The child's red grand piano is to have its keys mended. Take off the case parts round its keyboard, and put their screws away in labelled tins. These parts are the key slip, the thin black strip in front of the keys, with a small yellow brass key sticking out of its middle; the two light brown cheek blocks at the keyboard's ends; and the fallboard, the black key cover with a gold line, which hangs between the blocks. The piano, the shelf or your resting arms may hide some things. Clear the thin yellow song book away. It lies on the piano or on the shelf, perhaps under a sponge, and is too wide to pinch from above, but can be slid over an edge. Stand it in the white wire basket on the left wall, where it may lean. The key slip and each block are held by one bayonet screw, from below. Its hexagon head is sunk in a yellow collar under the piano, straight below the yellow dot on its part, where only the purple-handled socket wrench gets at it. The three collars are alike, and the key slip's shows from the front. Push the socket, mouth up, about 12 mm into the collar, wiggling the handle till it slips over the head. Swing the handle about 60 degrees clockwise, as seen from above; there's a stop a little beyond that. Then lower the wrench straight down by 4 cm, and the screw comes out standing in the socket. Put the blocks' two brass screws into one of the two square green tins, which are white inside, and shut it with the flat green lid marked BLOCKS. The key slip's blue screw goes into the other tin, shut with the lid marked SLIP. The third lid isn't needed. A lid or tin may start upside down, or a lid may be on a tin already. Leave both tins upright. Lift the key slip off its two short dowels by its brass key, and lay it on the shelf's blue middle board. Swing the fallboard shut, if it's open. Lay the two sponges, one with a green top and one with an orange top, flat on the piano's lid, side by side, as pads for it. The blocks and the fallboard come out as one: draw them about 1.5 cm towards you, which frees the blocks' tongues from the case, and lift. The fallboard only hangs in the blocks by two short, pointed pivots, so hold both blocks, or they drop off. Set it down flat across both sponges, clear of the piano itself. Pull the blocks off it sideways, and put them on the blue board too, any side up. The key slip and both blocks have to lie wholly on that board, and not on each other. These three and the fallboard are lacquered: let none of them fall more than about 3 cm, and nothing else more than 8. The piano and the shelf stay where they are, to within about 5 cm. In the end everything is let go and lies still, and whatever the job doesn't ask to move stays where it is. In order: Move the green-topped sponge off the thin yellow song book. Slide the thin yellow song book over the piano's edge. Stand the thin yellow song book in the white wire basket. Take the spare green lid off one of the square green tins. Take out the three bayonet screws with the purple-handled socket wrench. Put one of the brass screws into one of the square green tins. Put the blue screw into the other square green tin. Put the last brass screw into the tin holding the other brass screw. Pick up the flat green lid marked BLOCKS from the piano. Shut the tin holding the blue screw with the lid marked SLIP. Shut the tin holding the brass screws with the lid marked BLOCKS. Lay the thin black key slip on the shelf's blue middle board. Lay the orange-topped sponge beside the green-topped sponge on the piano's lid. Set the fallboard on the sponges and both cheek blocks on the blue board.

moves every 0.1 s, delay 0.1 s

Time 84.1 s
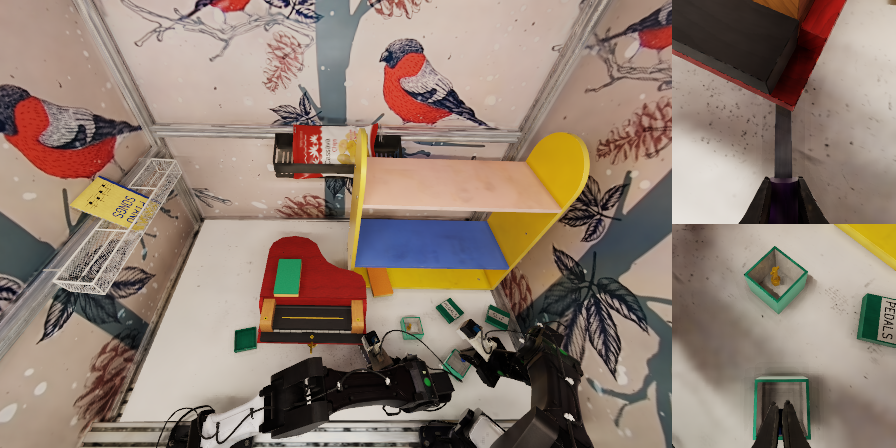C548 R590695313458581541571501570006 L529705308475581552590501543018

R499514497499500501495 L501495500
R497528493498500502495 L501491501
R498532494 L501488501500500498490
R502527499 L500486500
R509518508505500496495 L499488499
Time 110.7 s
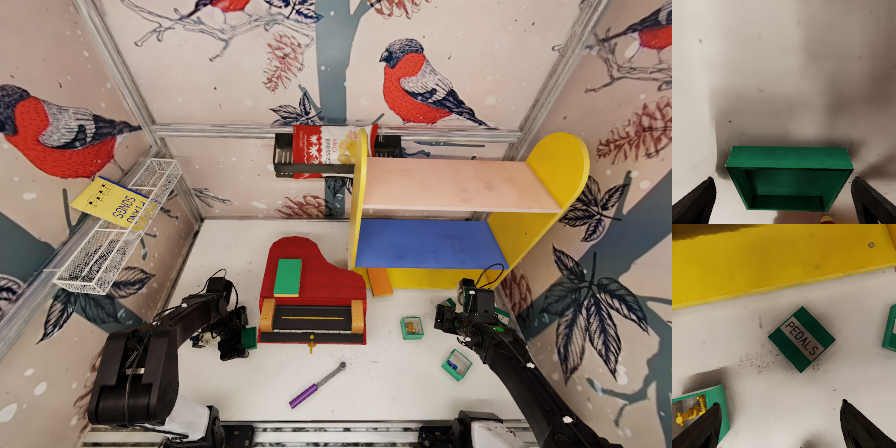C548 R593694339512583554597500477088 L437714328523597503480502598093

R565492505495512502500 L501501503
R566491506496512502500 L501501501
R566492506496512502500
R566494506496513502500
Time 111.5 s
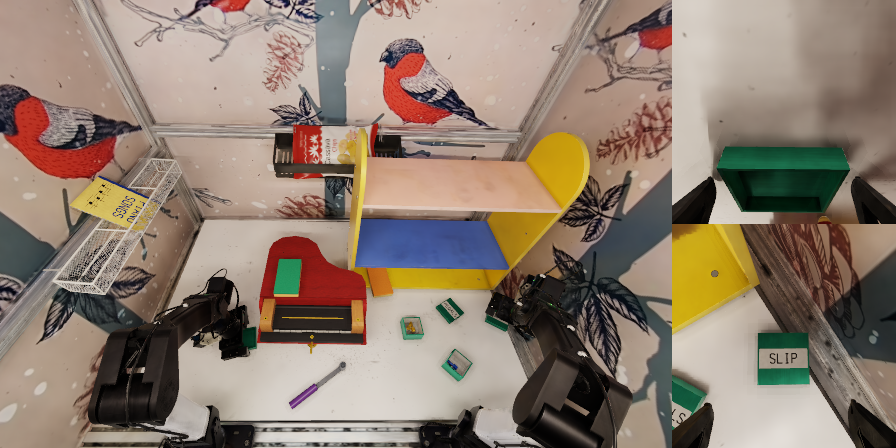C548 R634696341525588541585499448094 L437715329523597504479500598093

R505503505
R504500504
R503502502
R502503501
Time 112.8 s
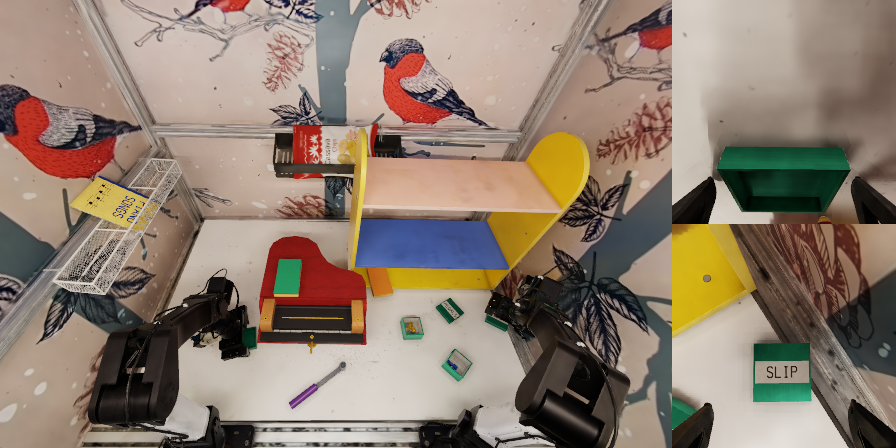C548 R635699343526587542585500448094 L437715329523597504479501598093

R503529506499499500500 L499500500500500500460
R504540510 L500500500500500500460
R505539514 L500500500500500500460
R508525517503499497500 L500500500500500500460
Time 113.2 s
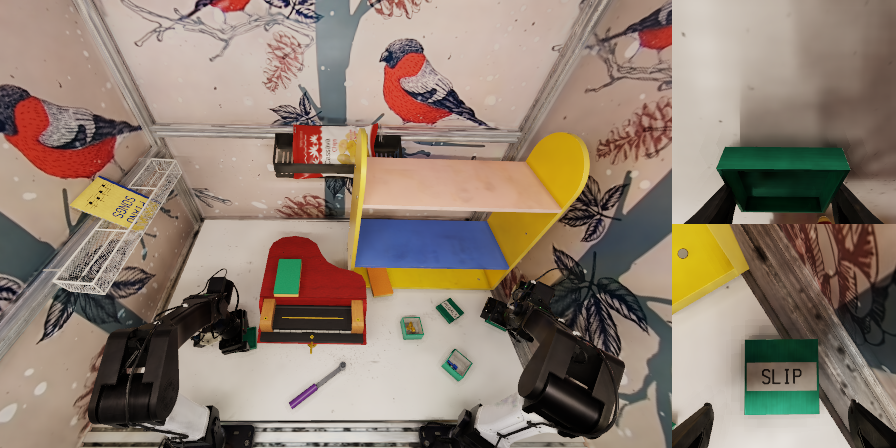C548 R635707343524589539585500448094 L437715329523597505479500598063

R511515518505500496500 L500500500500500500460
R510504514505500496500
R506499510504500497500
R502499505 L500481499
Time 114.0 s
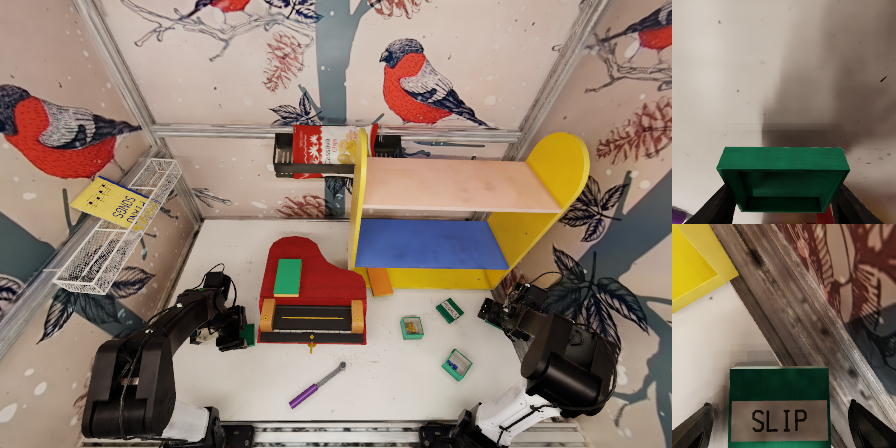C548 R638715347525587542586500448094 L437705329523597506480499598063

L488417487511516497490
L498420482516524497490
L509423481521529496490
L521434481525534496490
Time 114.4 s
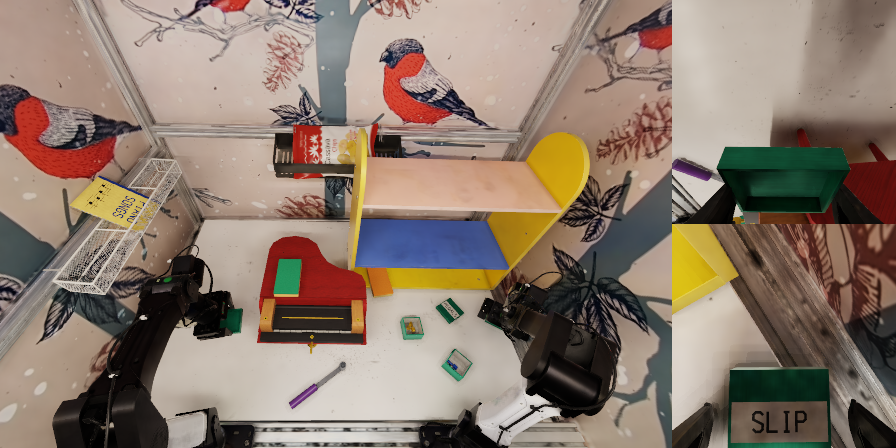C548 R638715348525587542586500448094 L433680329527595518494483598063

L528442484528536496490
L531448492532537497490
L531449500537537498490
L532453501538536497490
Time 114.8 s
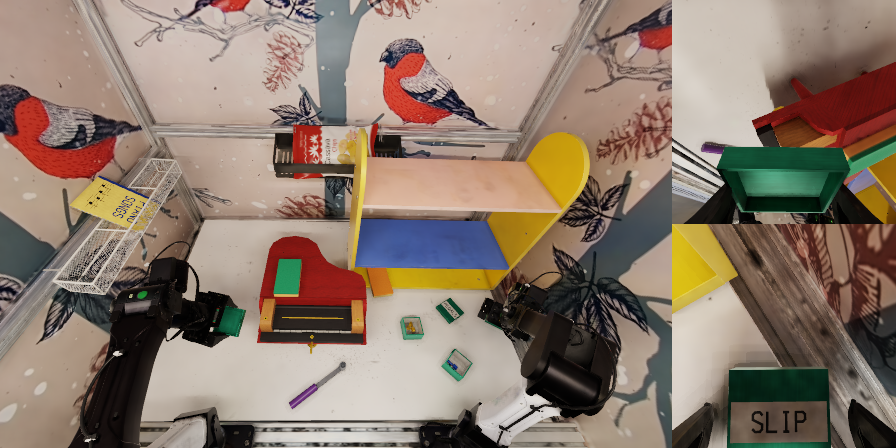C548 R638715347526587542585500448094 L440665323539587529522460589063

L534457499538536497490
L535455499539535497490
L535454500540535497490
L535452500541535496490
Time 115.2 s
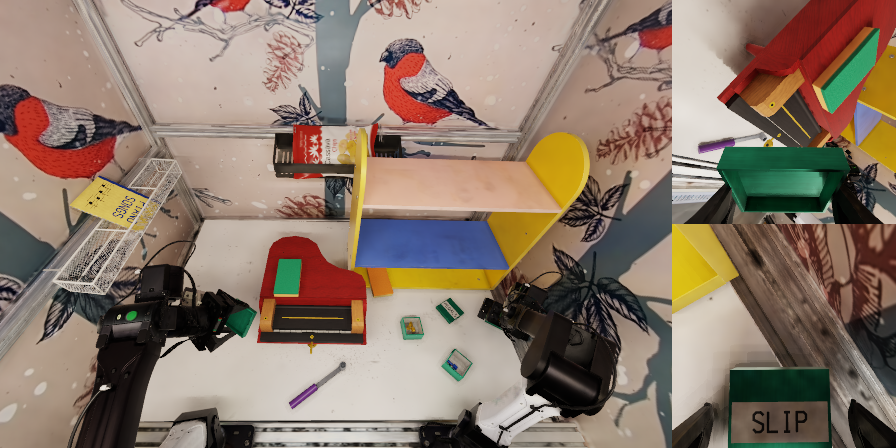C548 R638715348526587542586500448094 L450655320554575538545436562063

L535450500542535496490
L536452499543535496490
L537453497544534495490
L537454497546533494490
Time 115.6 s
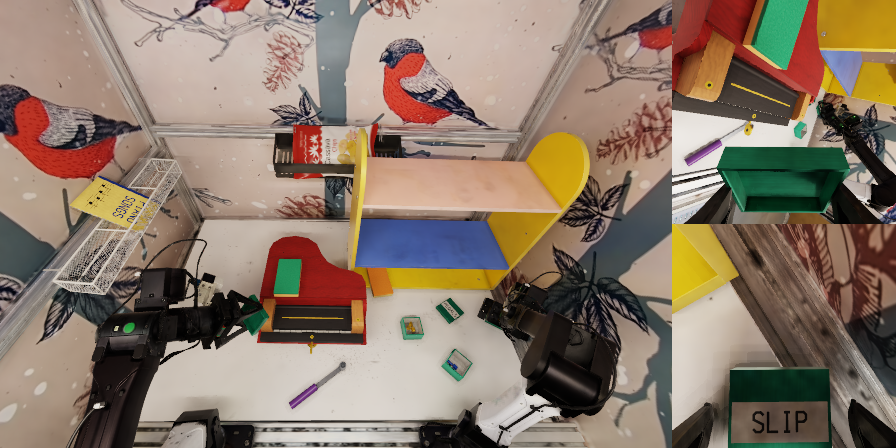C548 R638715348526587542586500448094 L460646318570560538555420525063

L538456496547532494490
L538459496548530493490
L539459497549529492490
L539460498550527491490
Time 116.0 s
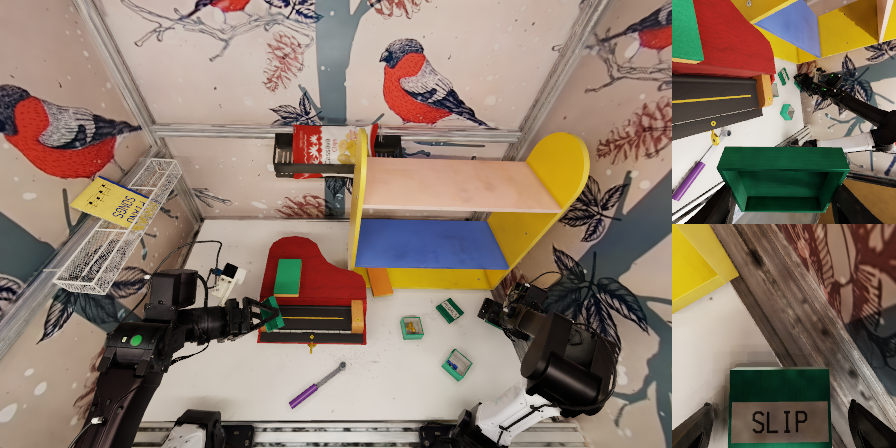C548 R638715348526587542586500448094 L470640315583546532552416486063

L539459498552526490490
L540462500552525488490
L541464501553524487490
L541463499554523486490
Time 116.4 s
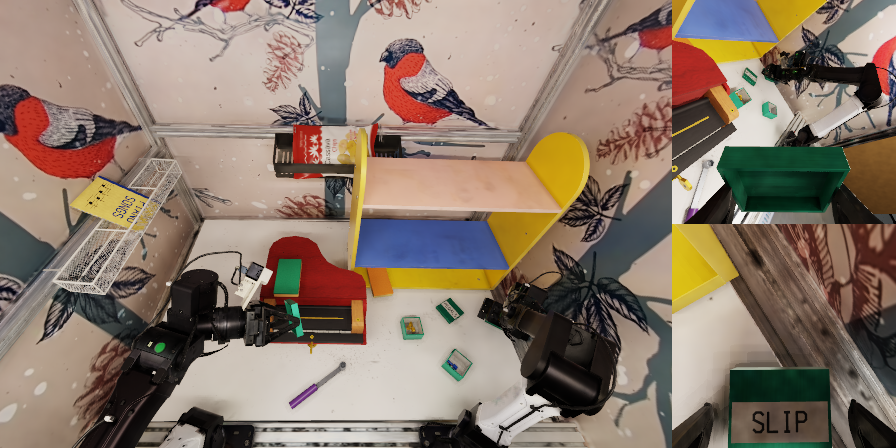C548 R638715348526587542586500448094 L482637313593530521536423447063

L541461497555523485490
L539460495556522484490
L538460493556522483490
L537460490556522481490
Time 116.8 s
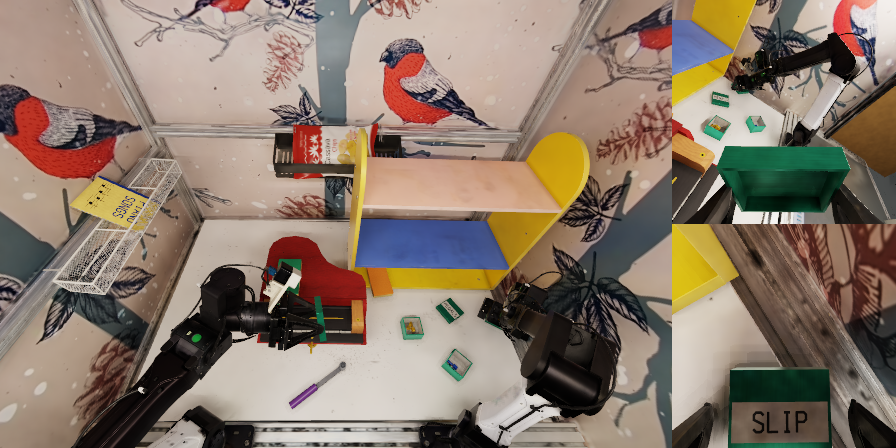C548 R638715348526587542586500448094 L497636312599515502510448415063

L537461489555522481490
L524463492544515483490
L511462494534508485490
L500460496527503487490
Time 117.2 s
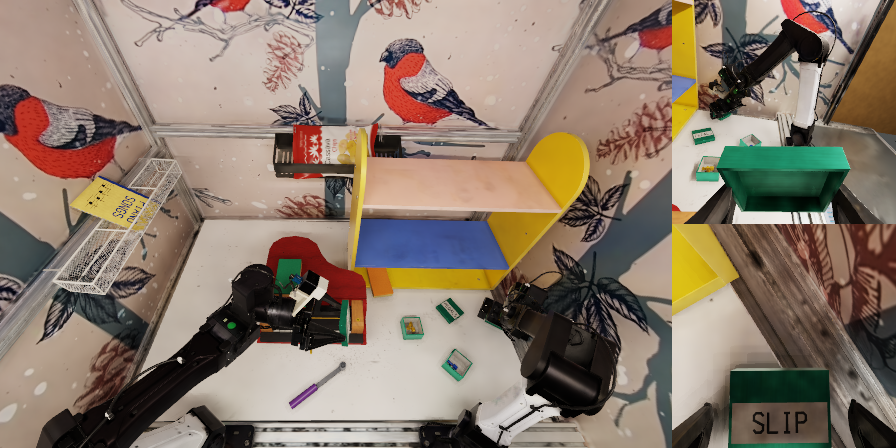C548 R638715348526587542586500448094 L509636309598508484487476404063

L498462496522502488490
L498465497518501490490
L498467497516501490490
L498471498514500492490
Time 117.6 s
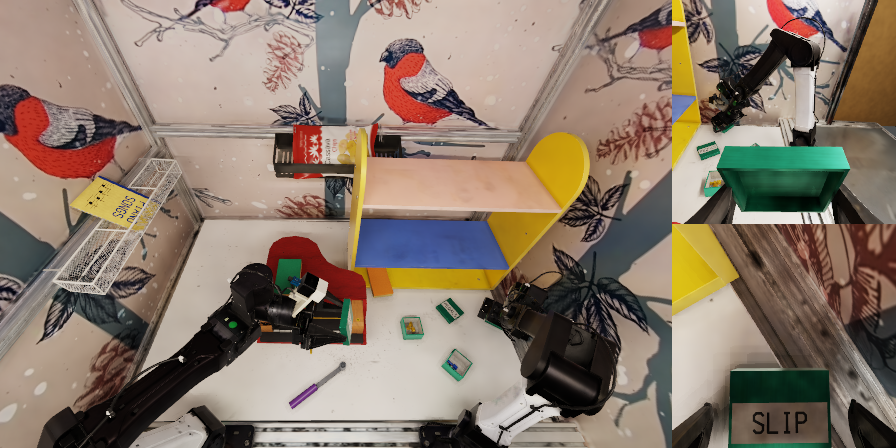C548 R638715348526587542586500448094 L509632309598505483483487402063

L498479498511500494490
L498488499506500496490
L499496500
hold
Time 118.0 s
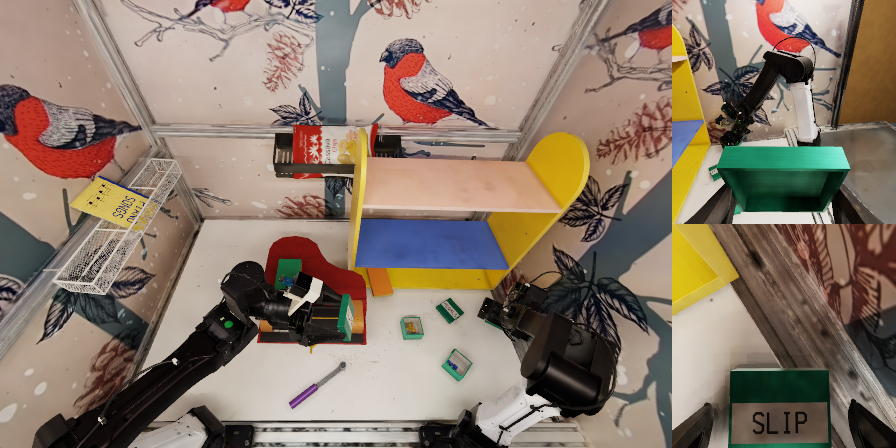C548 R638715348526587542586500448094 L509625308598500482482500402063

L500503502
L500504502497499501490
L500504502497499502490
L500504502498499502490
L500504502
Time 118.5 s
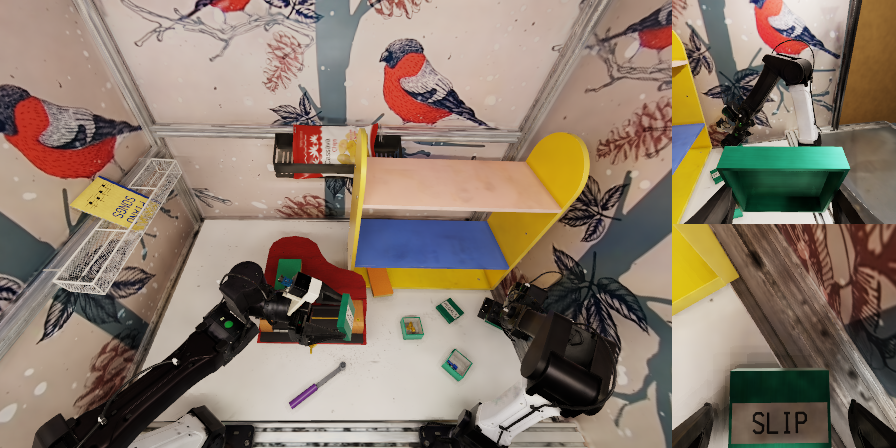C548 R638715348526587542586500448094 L509625308598500482482501402063

L500504502
L500502502
L500501502
hold
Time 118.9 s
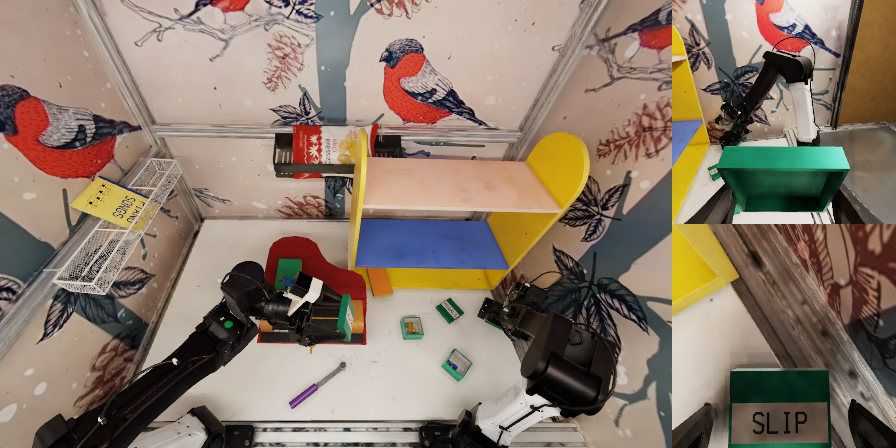C548 R638715348526587542586500448094 L509626308598501482482499402063

hold
hold
hold
hold
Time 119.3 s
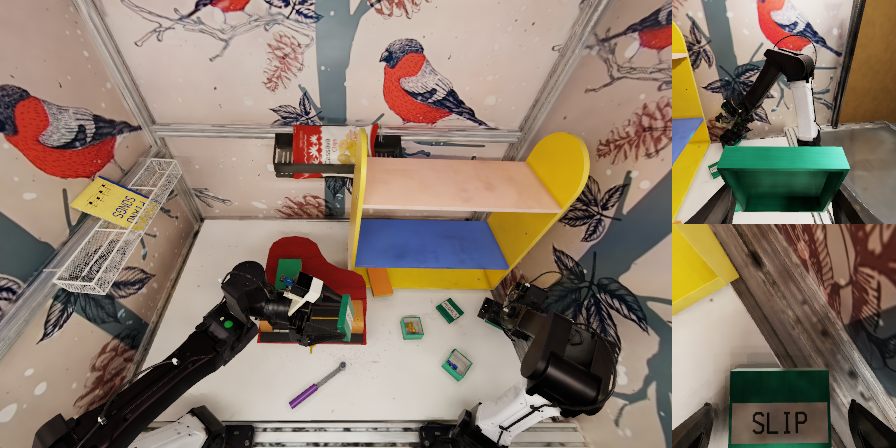C548 R638715348526587542586500448094 L509626308598501482482498402063

hold
hold
hold
hold
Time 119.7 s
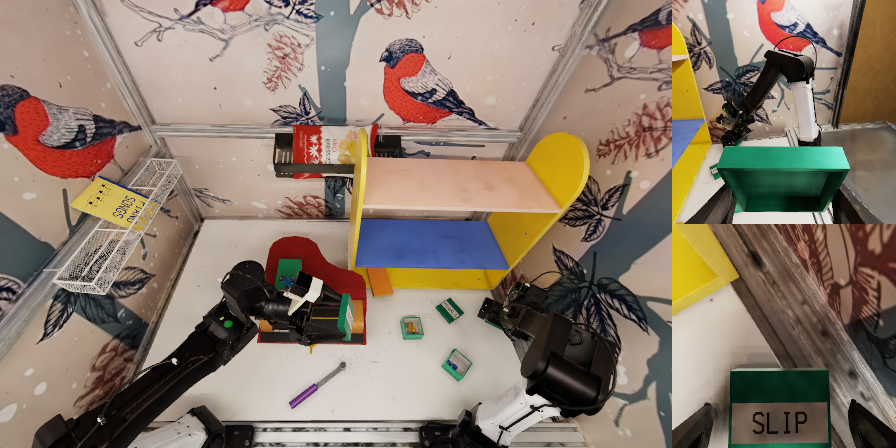C548 R638715348526587542586500448094 L509626308598501482482499402063

hold
R500500500500500500460
R500500500500500500460
R500500500500500500460
R500500500500500500460
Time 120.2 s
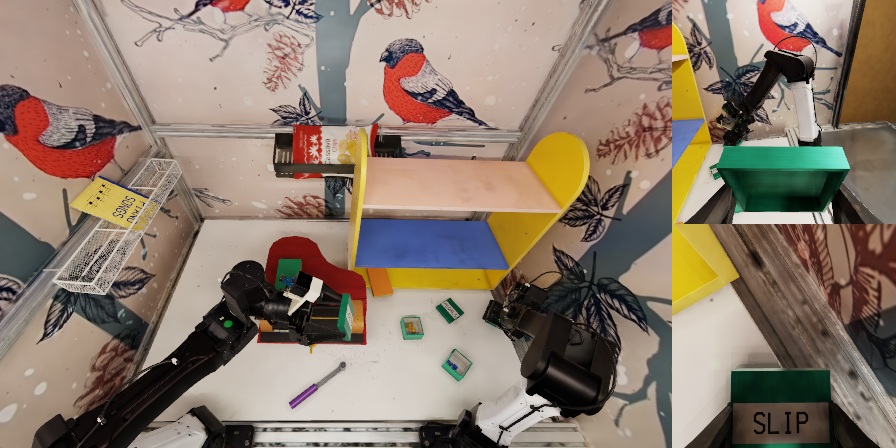C548 R638715348526587542586500448064 L509626308598501482482499402063

R500500500500500500460
R500500500500500500460
R500481500
R500462500
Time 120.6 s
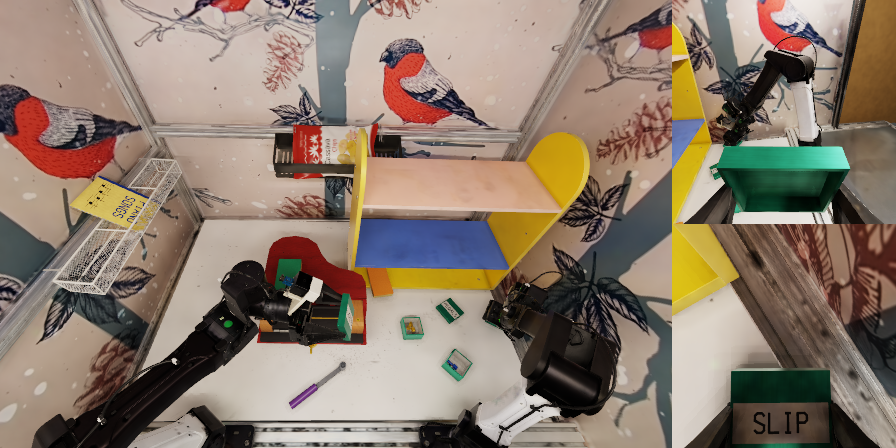C548 R638715348526587542586500448064 L509626308598501482482499402063

R489456484499490500490
R479456467499480500490
R465465452498468502490
R457479442496461503490
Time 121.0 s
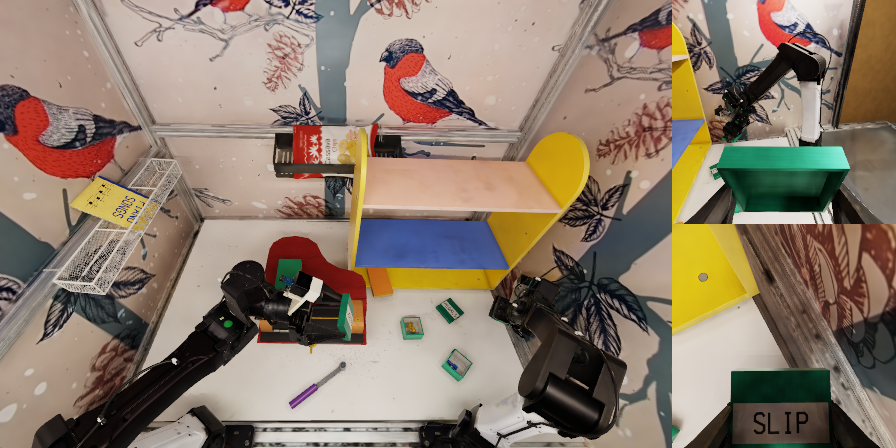C548 R637704347524586545589499454064 L509626308598501482482499402063

R449489442496455505490
R444491444497452505490
R443494446498450505490
R441497446499449506490
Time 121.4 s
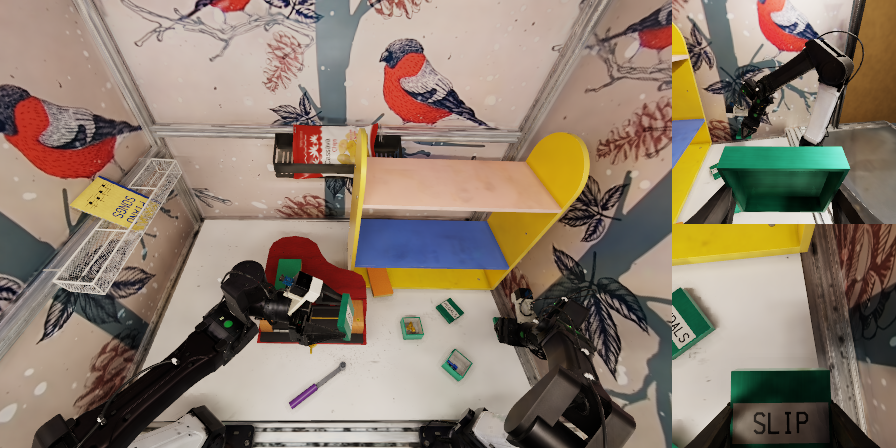C548 R629696331509587548599497487064 L509626308598501482482499402063

R439503445499449506490
R437506444499449507490
R438509446500448507490
R441510449501448506490
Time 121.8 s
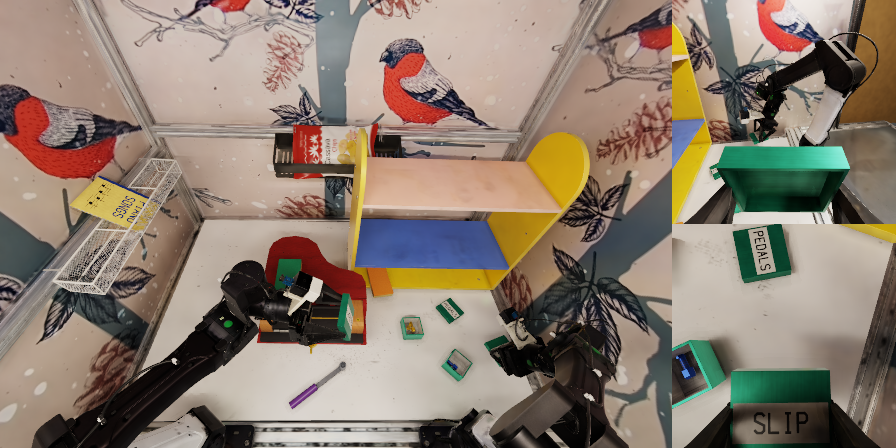C548 R616695314485589543593497538064 L509626308598501482482499402063

R453507464502461506490
R463503478502475507490
R473500488502487507490
R477499491501494508490
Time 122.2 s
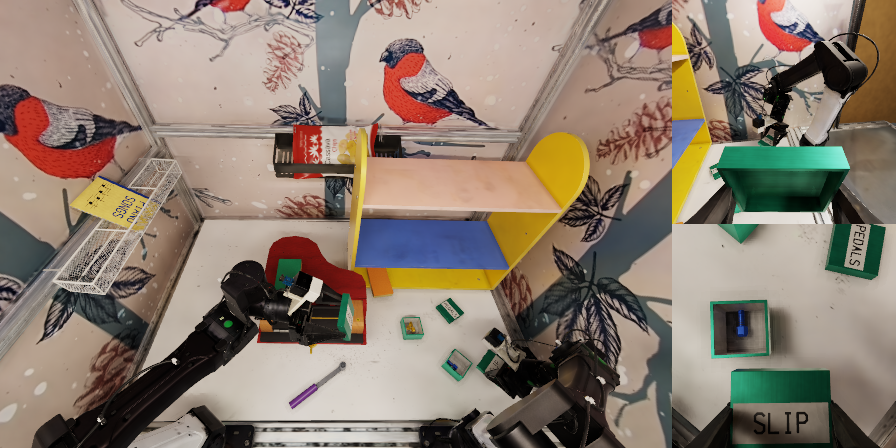C548 R609697306472589536573496568064 L509626308598501482482499402063

R479499492500497509490
R479500492500499509490
R482500493499500508490
R487499495499501506490
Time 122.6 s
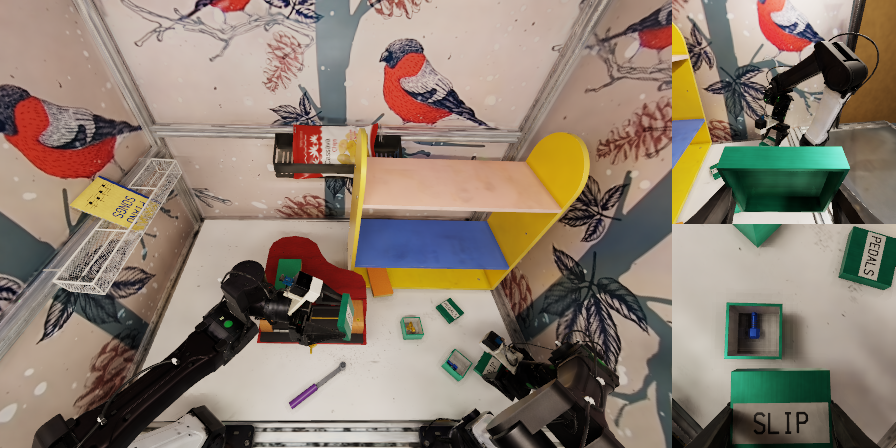C548 R606697304468588535570497571064 L509626308598501482482499402063

R493498498500501504490
R497499499
hold
hold
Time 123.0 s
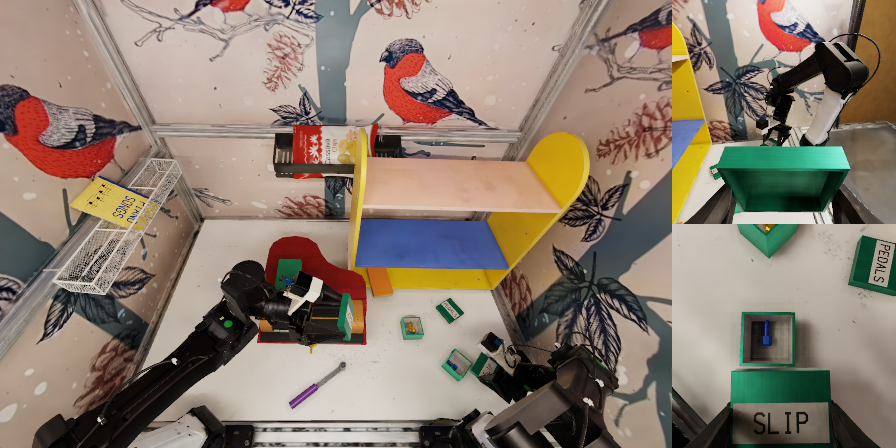C548 R603696303465587535570500571064 L509625308598501482482499402063

hold
hold
R495501509500501507490
R490502517500501515490
R486504524500501521490
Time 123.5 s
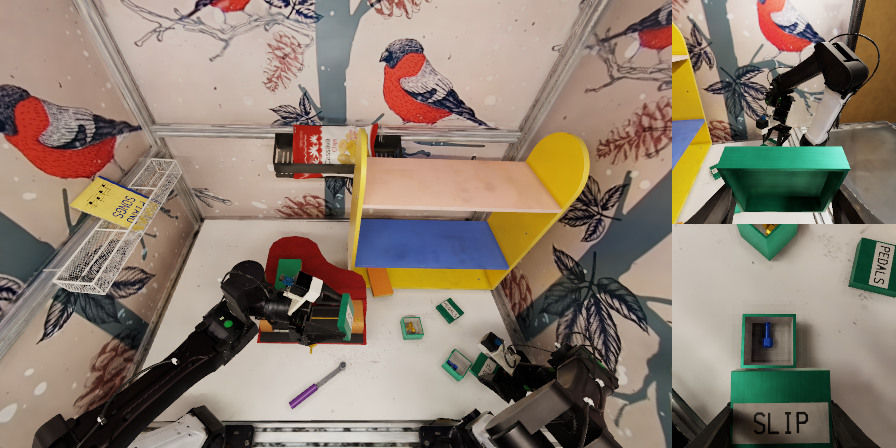C548 R602697304462585535571503571064 L509625308598501482482499402063

R487503528501502524490
R490505525502502517490
R492510521503502511490
R494512515504502505490
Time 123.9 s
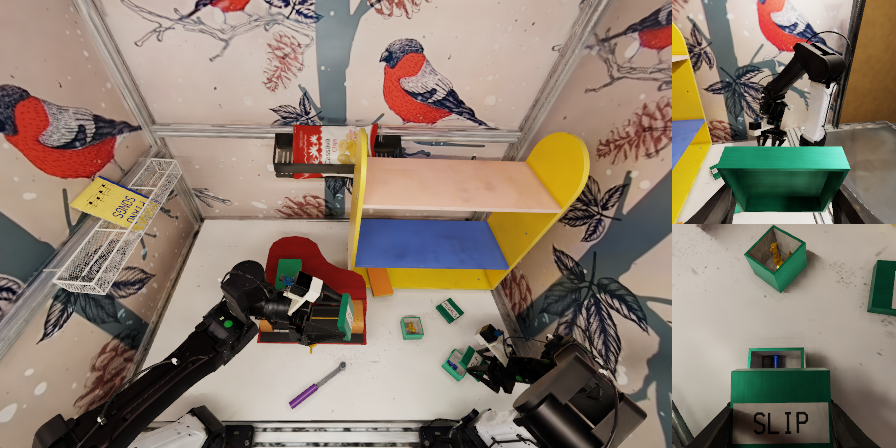C548 R597700310443575534568520570064 L509625308598501482482499402063

R494514510503502502490
R493513502500501501490
R493512498
R496508499
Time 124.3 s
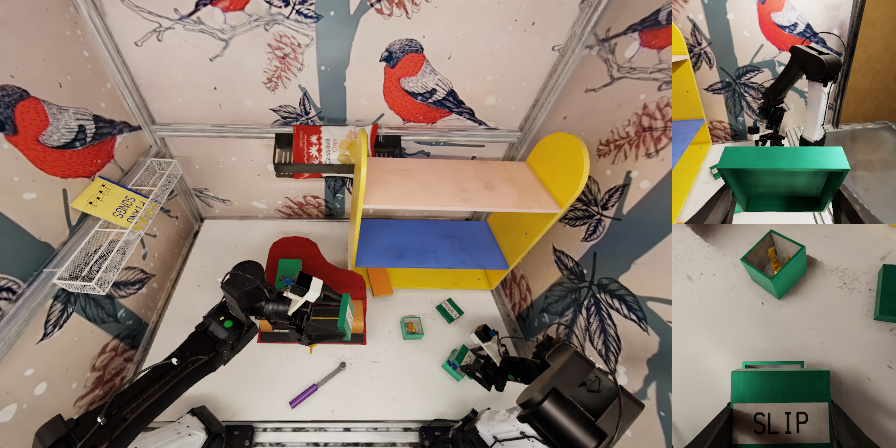C548 R595703311441573536568520570064 L509625308598501482482499402063

R498504500
R501501503
R501501503
R500501502
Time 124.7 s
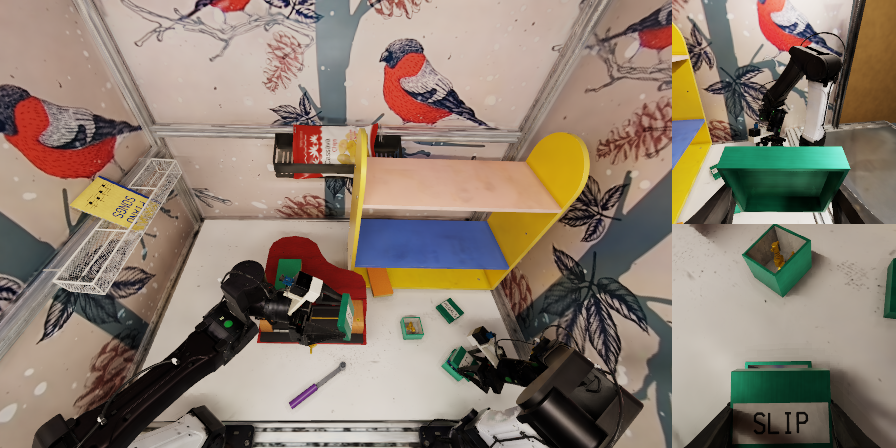C548 R594705310441572536568521570064 L509625308598501482482499402063

R500501502
hold
hold
hold
